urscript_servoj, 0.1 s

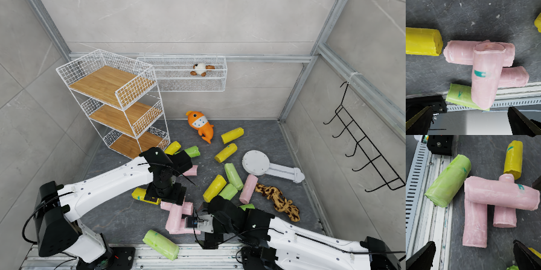R joints 63 55 30 -24 -13 -24, 89 -41 122, 9 68 -73, 99 -1 12, 88. L joints -51 98 83 -82 4 -41, 167 77 154, -12 3 -99, -17 -99 -1, 87. Camera -47 -54 801, 64 0 -77, 0 -100 0
servoj([1.1070, 0.9541, 0.5281, -0.4153, -0.2188, -0.4196]) # right
rq_move(1) # right
servoj([-0.8940, 1.7035, 1.4527, -1.4268, 0.0738, -0.7229]) # left
rq_move(3) # left

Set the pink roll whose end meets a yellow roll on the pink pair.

servoj([1.1069, 0.9513, 0.5337, -0.4201, -0.2150, -0.4132]) # right
rq_move(0) # right
rq_move(0) # left
